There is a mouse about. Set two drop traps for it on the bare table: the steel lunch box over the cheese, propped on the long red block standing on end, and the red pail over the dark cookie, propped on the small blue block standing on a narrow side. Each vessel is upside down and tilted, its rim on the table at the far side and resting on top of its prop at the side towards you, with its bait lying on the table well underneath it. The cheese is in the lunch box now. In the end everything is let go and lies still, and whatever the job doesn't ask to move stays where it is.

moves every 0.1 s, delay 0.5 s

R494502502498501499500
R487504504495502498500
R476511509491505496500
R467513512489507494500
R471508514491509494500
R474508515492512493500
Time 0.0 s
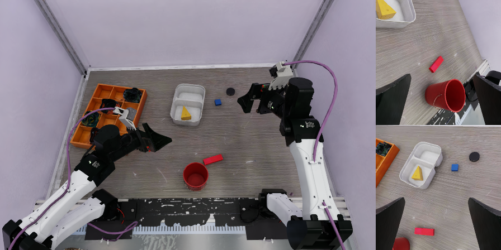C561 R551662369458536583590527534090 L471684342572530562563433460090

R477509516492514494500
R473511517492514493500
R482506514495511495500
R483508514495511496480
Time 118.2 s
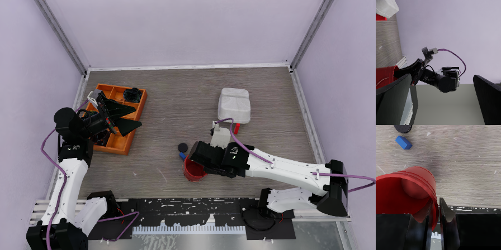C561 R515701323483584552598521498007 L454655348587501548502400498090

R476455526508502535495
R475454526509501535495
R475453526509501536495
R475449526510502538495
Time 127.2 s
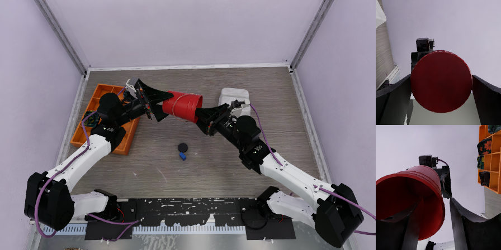C561 R502666355432500574498600499036 L482657362588497547497400500081

R510489485493497495500 L501506499501502507490
R507492489493498495500 L502507500504505512490
R505500493492499495500 L502506500507507517490
R502509497492499495500 L504508500510509522490
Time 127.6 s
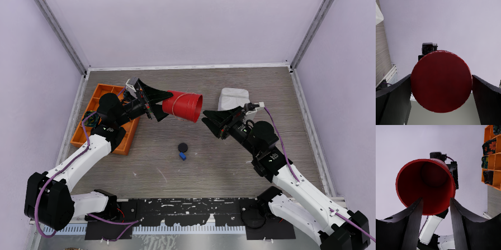C561 R513660349433496574496600502037 L482656362588496546496400500081

R500511499494499495500 L504515499510511524490
R500513501495499496500 L504525498509511526490
R499513502495499497500 L504532496508512527490
R499510502496500497500 L505534495508512528490
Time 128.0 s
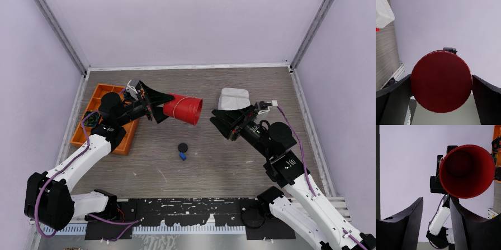C561 R517649343433494574495600504037 L482660362589504546504400500081

R499509502497500498500 L504532495508512527490
R499507502498500498500 L505532494509513527490
R499505502 L505534494509512527490
R499504502 L503535495509512528490
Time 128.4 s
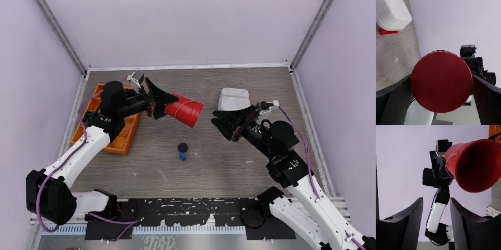C561 R518650342432498573498600500037 L483664364589521541528405488081

R499503501 L503536496509511528490
L502535497509511527490
L501535497510511527490
L501535497510511527490
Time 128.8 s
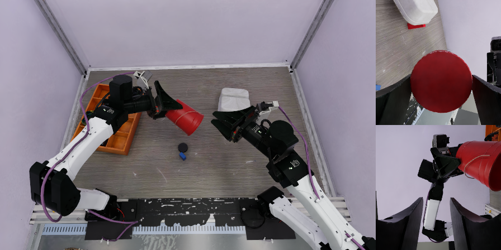C561 R518651342432500573499600498037 L484672364586537535546414478081

L501533499510511527490
L501531500510511526490
L500528501509510524490
L499521501508508519490
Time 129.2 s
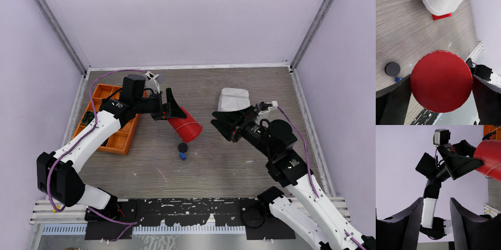C561 R518652342432502573499600497037 L486683363577556531564430466081

L499516501507506516490
L500511501506505514490
L501509501505505512490
L502508501504505511490
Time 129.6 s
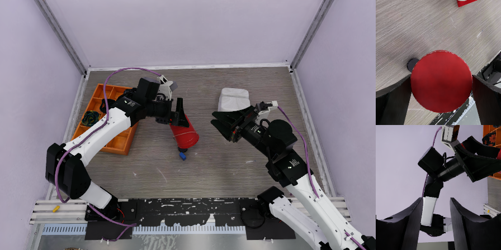C561 R518652342432502573500600498037 L487694362564571529574451454081

L502507500503505509490
L502506500503504509490
L503505500503504508490
L503504500503504508490
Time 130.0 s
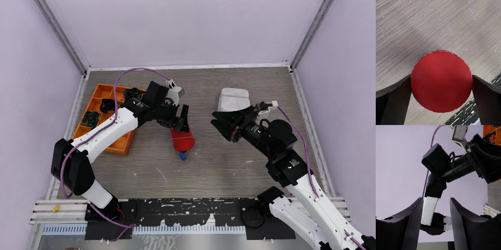C561 R518652342432502573500600498037 L487701362554579530578467447081

L503501500502503505490
L502498500501502503490
L502496500
L503496499
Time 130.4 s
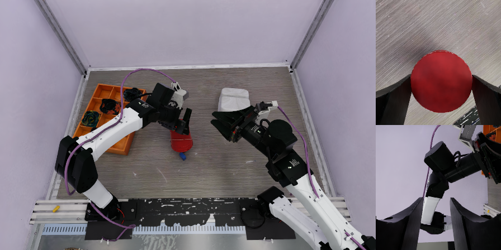C561 R518652342432502573500600498037 L487704362548582531579476444081

L503495499
L504495499
L503496499
L503498498
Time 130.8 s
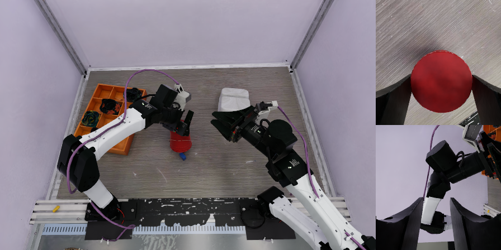C561 R518652342432502573500600498037 L487706363544584532579481442081

L501501497
L500501498
hold
hold
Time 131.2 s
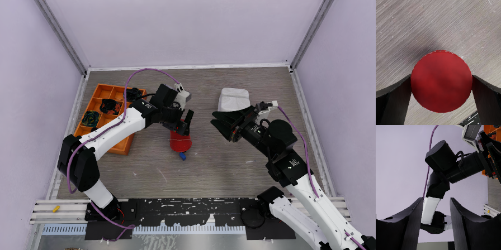C561 R518652342432501573500600498037 L487705363544584532579481441081

hold
hold
L501502501
L501505501
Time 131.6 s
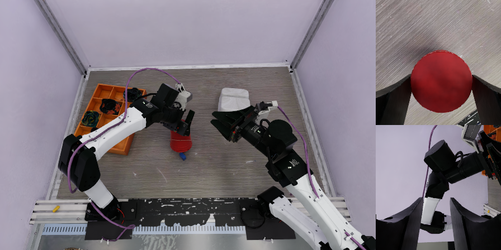C561 R518652342432501573500600498037 L487705362544584531578481441081

L502511500
L502517500500500498490
L502520500
L502523499
L502518500
L503515501
L502512501
L502511500
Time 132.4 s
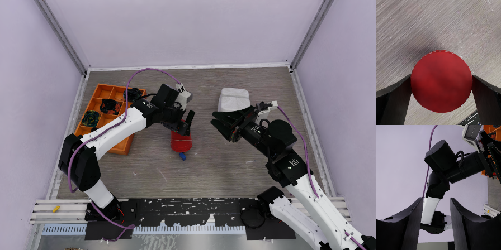C561 R518652342432501573500600498037 L488706362544584532578481441081

L501509499
L501509499
L500508498
L500508498
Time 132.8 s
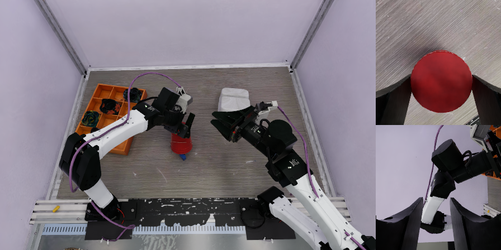C561 R518652342432501573500600498037 L488710362544584532578481441081

L500507498
L501503499
hold
hold
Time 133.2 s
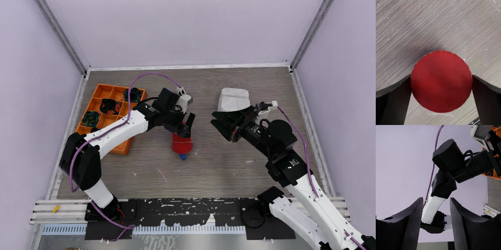C561 R518652342432501573500600498037 L488711363544584532578481441081

L500500500499500499514
L499501499499500500511
L499501499499500500510
hold
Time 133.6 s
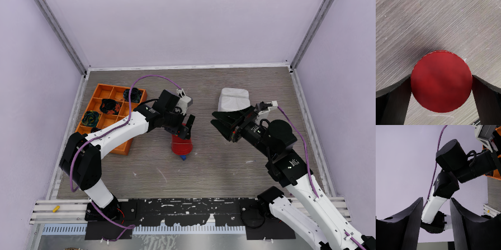C561 R518652342432501573500600498037 L488713362545584531578481440081

L498501499
L498501500
L498501499
L499501499
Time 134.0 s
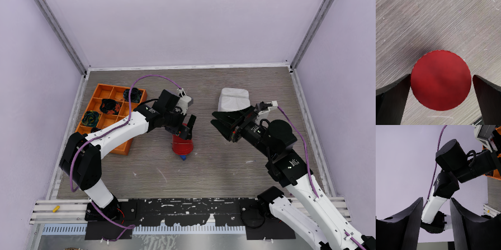C561 R518652342432501573500600498037 L489712362546583531577480440090

L499501499
L497497498
L496494497
L493485495
L490477493
L487467492
L486455494
L486440495504499498500
L486432494504500498500
L485428492503500499500
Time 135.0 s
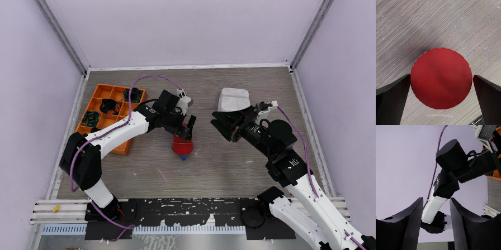C561 R518652342432501573500600498037 L488713361545584530577480440090

L483428489
L483441488
L483453486
L485472487
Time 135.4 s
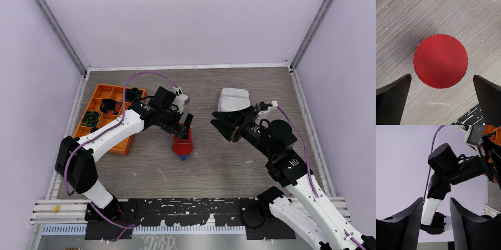C561 R518652342432501573500600498037 L485702359545584530578479441090

L487482489
L491487493
L493486496
L495485498503501499500
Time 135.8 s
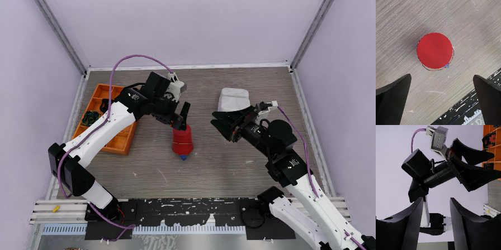C561 R518652342432501573500600498037 L484686359546583532578479441090

L495484499504501498500
L496485499504501498500
L497488499503501498500
L499492499
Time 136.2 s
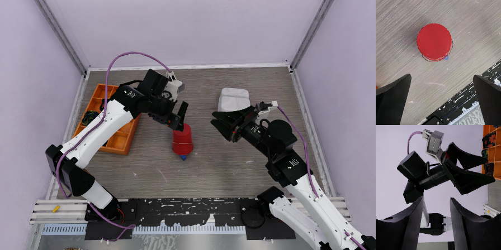C561 R518652342432501573500600498037 L481684357544585529579479442090

hold
L501504500
L500504500
L501504501
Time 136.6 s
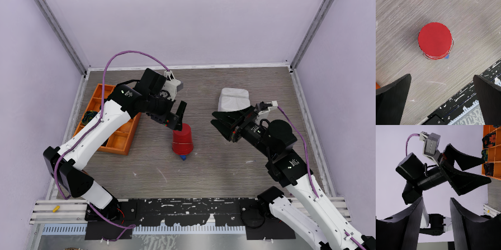C561 R518652342432501573500600498037 L480682356545584530578480441090

L501504501
L501504501
L500504501
L500504501
L501504501
L501504500
L501504500
L501504500
L501503500
L500503500
L500503500
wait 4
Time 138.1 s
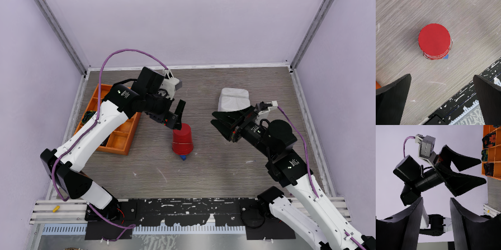C561 R518652342432501573500600498037 L480680356546583531577480440090

hold
hold
hold
hold
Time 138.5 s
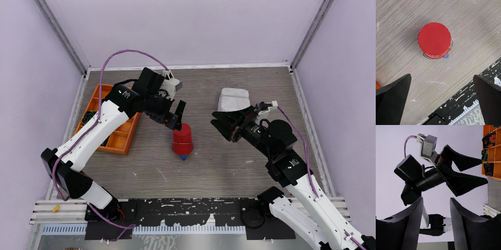C561 R518652342432501573500600498037 L480680356545584531578480440090

done
